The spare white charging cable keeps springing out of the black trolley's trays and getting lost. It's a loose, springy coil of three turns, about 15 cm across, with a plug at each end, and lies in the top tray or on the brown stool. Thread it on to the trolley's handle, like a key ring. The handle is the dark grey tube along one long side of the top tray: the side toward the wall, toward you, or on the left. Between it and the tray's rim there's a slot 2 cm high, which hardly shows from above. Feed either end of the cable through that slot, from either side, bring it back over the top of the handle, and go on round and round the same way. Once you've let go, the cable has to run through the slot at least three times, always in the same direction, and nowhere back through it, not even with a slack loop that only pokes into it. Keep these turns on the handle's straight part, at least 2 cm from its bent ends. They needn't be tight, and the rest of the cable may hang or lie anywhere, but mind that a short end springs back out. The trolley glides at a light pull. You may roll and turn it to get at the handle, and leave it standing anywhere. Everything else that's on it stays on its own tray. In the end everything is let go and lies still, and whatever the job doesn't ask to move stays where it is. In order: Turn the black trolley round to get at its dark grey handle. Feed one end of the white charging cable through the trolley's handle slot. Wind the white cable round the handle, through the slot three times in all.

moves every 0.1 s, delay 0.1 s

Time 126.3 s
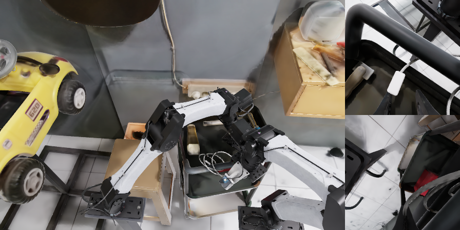C552 R549703340494600502443495582002 L559707364545576453429498429035

hold
L495491505
L490484510
L486477514
L482474517
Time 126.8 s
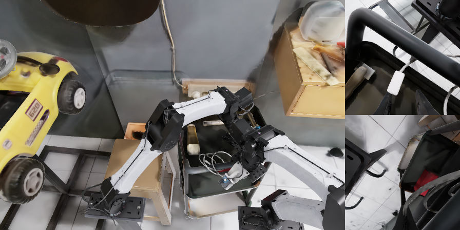C552 R549703340494600502443495582002 L558704365545576453429498430035

L484481514
L488488508
L493495501
L496495500
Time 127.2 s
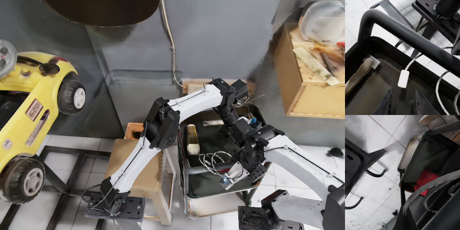C552 R549703340494600502443495582002 L555700369545576453430498429035

L498495500
L499495501
L500495501
L500495501
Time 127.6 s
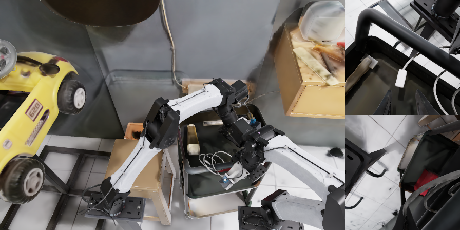C552 R549703340494600502443495582002 L554700368544576453429498430035

L500495501
L500495501
L500495501
L500496501
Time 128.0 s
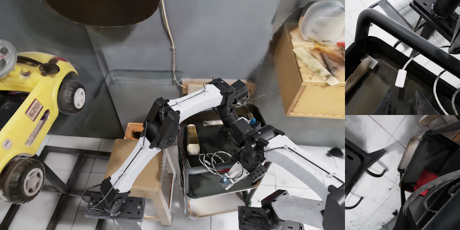C552 R549703340494600502443495582002 L554700368544576453429498430035

L500496501
L500496500
L500496500
L500497500
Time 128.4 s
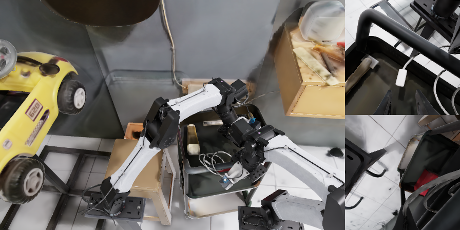C552 R549703340494600502443495582002 L554700369545576452429498430035

L500497500
L500497500
L500497500
L500498500
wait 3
